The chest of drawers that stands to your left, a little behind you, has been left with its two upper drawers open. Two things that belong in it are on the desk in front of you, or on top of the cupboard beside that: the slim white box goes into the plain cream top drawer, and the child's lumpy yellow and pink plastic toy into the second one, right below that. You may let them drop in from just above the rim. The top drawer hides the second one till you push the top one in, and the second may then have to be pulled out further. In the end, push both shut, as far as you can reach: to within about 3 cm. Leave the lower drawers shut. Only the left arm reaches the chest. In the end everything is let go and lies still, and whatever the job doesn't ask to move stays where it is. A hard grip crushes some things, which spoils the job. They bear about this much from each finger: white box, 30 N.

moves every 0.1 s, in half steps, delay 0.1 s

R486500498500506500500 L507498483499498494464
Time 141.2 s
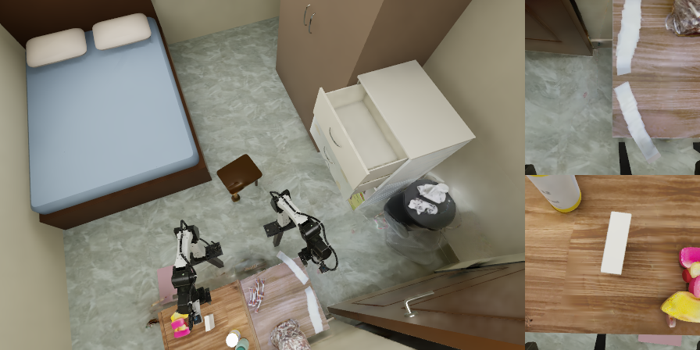C566 R427847233517587453408498462094 L564847285518587455407500462094

R472498495500512500500 L514498466498494486464
R438496493498526500500 L507498424496494477481
R410496492498536500500 L503496391493494468500
R387494498498546500500 L477496362488496465500
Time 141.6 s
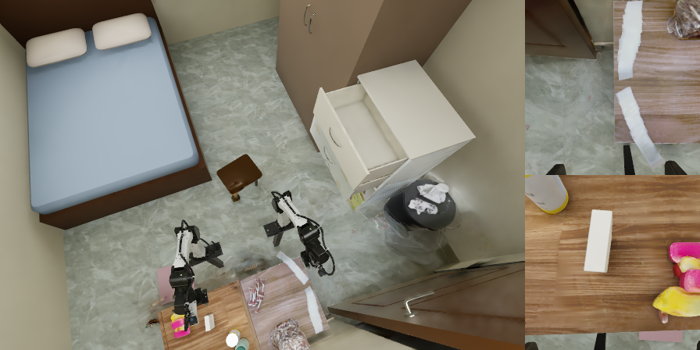C566 R421847232513587452405498469094 L563848279522587455407505464059

R379492505496548501500 L462492347480496462500
R379490517496550501500 L435482349472496463500
R379488528496550501500 L420476354465494466500
R388486537494548501500 L403472369461492469500
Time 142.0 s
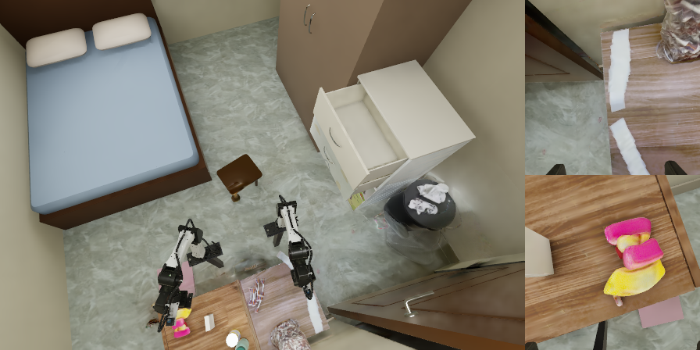C566 R400847232499587450400498499094 L550852257531582451406519472059

R395484543493546503500 L393468378458492474500
R417484542493538503500 L380464394453492480500
R434484539493532503500 L373460403450492483500
R458486531495520503500 L362454417447494489500
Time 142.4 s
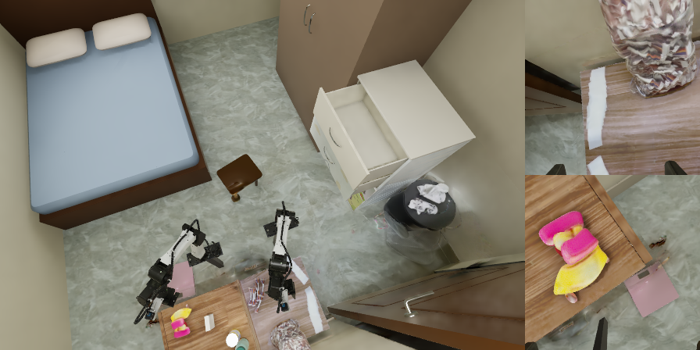C566 R382846238486586452403498525094 L528854240536571440407527476059

R474486524495514503500 L357452426446494493500
R491486517495506503500 L350454439446494497500
R498488512495504503500 L347456447445494501500
R502488511 L344460461446496507500
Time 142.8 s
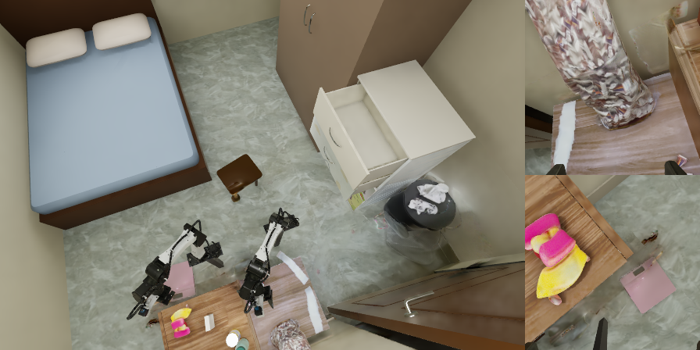C566 R377846240482586453405498532094 L501854231535557426407528477059

R503488509 L343460469445496511500
R503488509 L341462478447496515500
R501490508 L336464484446496517500
R501490506 L337474490450496520500
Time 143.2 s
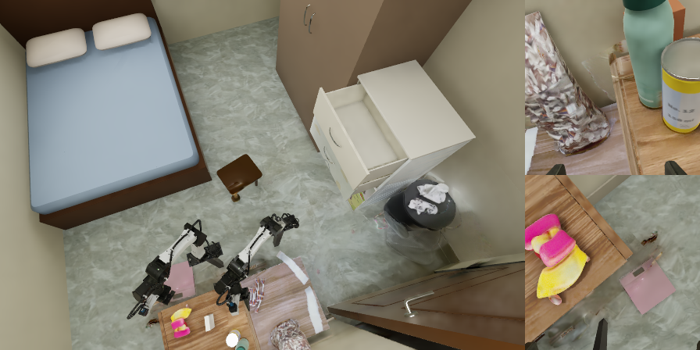C566 R377846241481586452405497532094 L473855229529543414405522478059

R501494504 L339482494453498522500
L357490491457496523500
L374496488462496522500
L403498487468494521500
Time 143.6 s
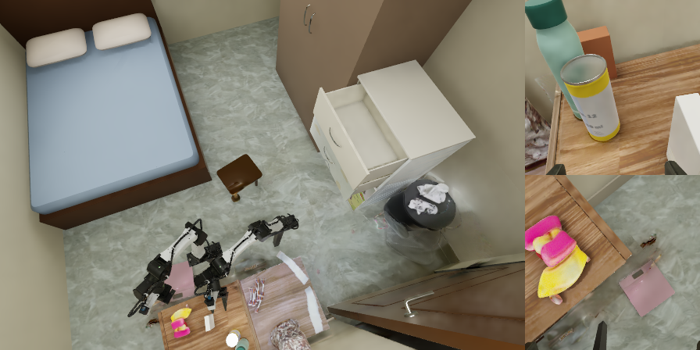C566 R378844241481585451405497532094 L446858229522529407403512481059

L421500490475494518500
L446496495481494513500
L462492497486496510500
L480488501489496506500
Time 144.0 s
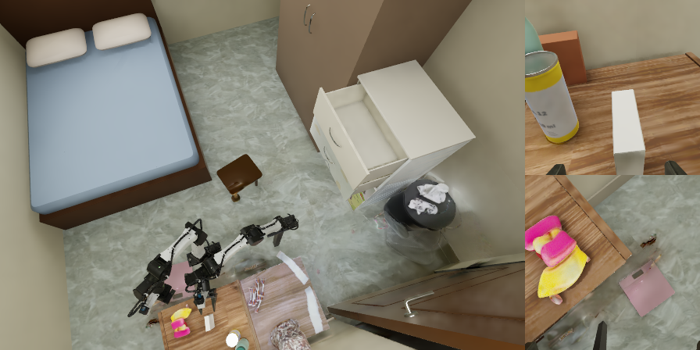C566 R378844241481585451405497532094 L433862227519523405402505481059

L490486500489494506500
L492486499491494505500
L494490501493494503500
L494492501494496501500
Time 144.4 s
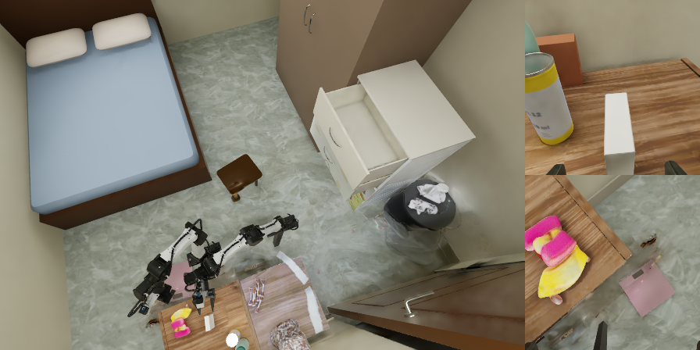C566 R378844241481585451406497533094 L432861227519521404402502481059

L494492501494496501500
L494494501
L494496501
L498496500
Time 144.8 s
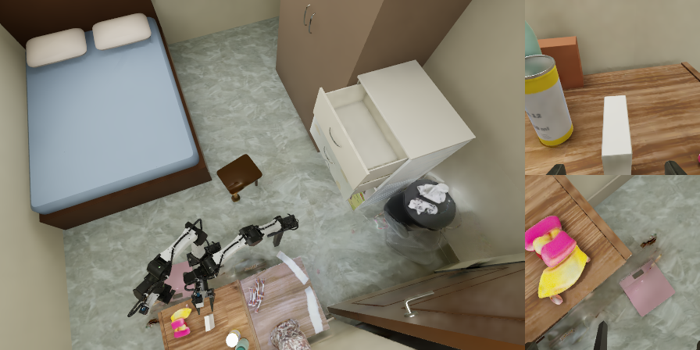C566 R378844241481585451406497533094 L431861227520519404402501479059

hold
hold
hold
hold
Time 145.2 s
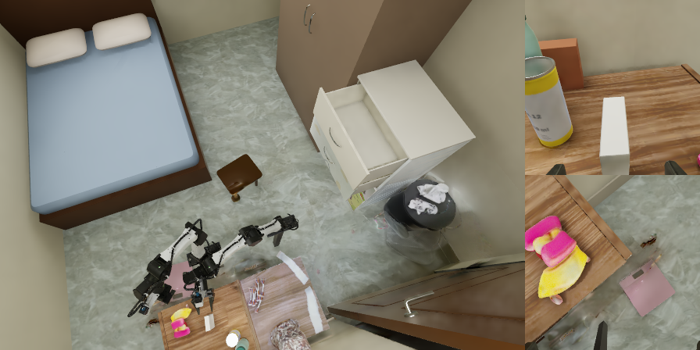C566 R378844241481585451406497533094 L431860227521518404402501479059

L500508488500500502489
L500516478497502504489
L503540458499502504494
L508564444
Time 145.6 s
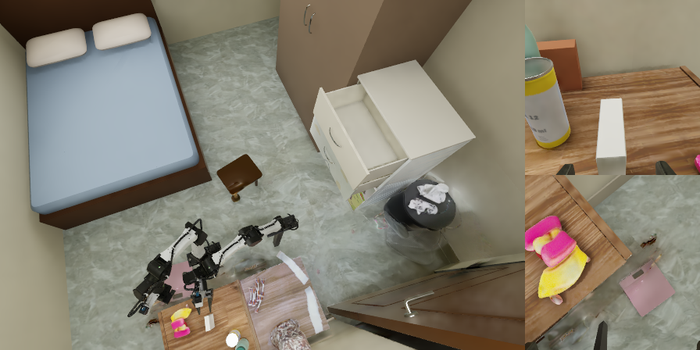C566 R378844241481585451406497533094 L430860227521517404402499479048

L515578438504502499500
L519578438505502497500
L514562454505502497500
L507546469504504499500
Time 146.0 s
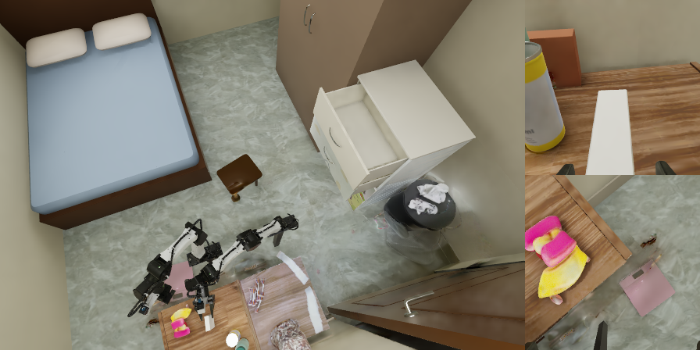C566 R378844241481585451406497533094 L433870219523517404403500476048

L501532482504506499500
L498520487504506501500
L500518488504506501500
L502518488504506501500
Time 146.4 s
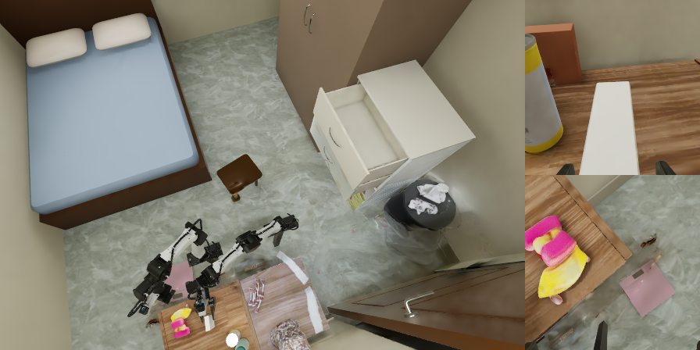C566 R378844241481585451406497533094 L433872217524517404403501476048

L502518488504506501500
L502520490504506499500
L504520490504504499500
L503520494505502497500
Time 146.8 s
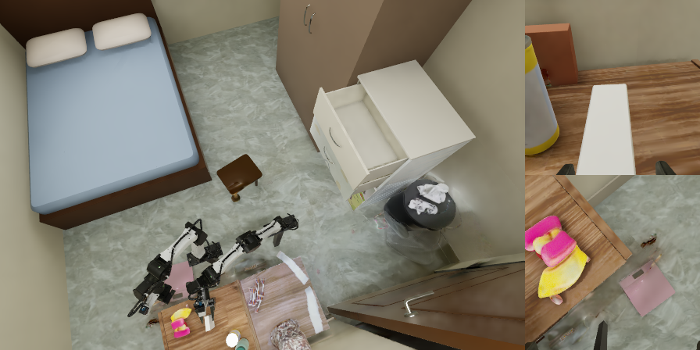C566 R378844241481585451406497533094 L433872216522517404403499478048

L502518498
L500516502
L500512502
L500508502
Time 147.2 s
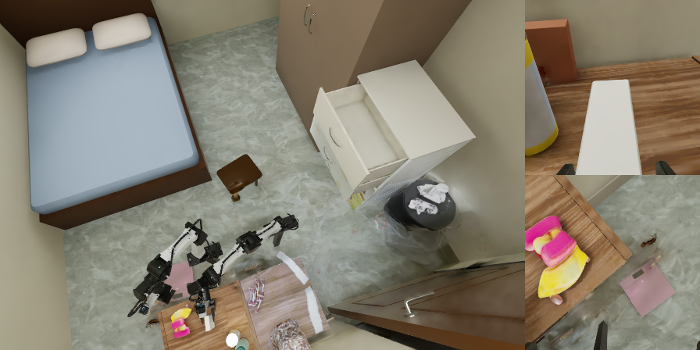C566 R378844241481585451406497533094 L433874216521518404402500478048

hold
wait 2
L500502502502500500495
L500500502502500500495
L500500502502500500492
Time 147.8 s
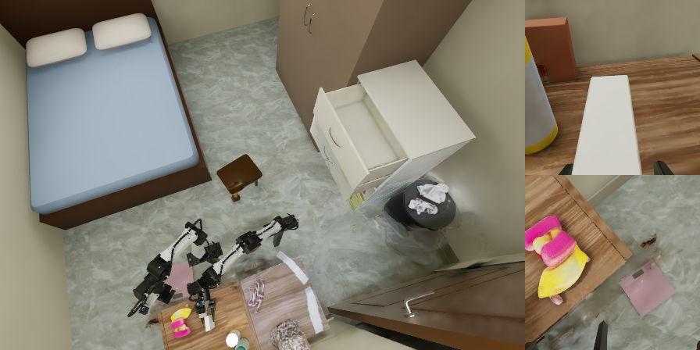C566 R378844241481585451406497533094 L433874216521518404402501479045

L500500502502500498492
L500500500500500500492
L500498500500500502492
L500496500500500502492
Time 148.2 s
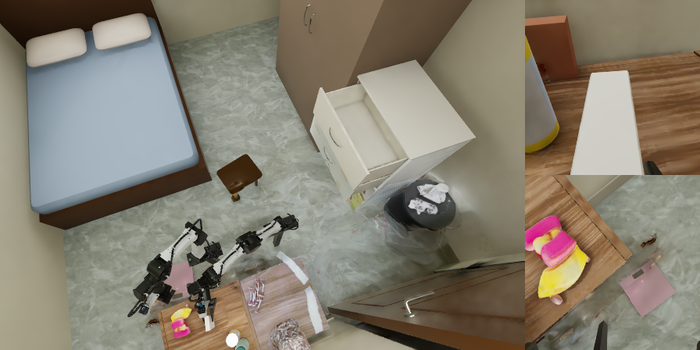C566 R378844241481585451406497533094 L433875216521519404402502479033

L500496500500500502492
L498496500500500502492
L498494500498500502492
L498494500498500502492
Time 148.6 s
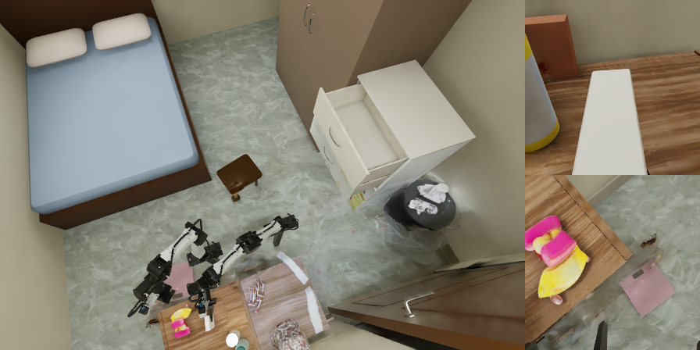C566 R378844241481585451406497533094 L433875216522519404402502478021

L498494500498500502492
L498494500498500502493
L498494500498500502494
L498494500498500502495
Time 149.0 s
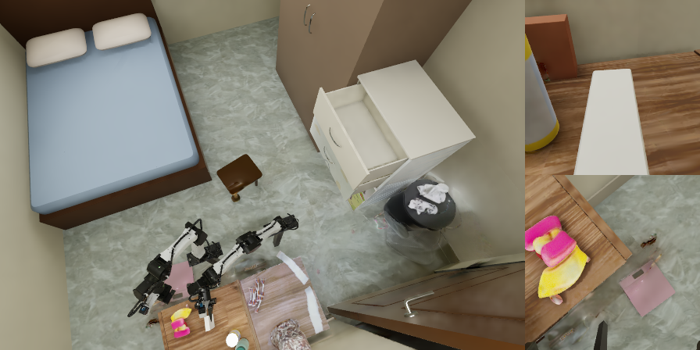C566 R378844241481585451406497533094 L433875216521519404402502478015

L500494500498500502495
L497478504498500502506
L497462506
L510422514500500502500
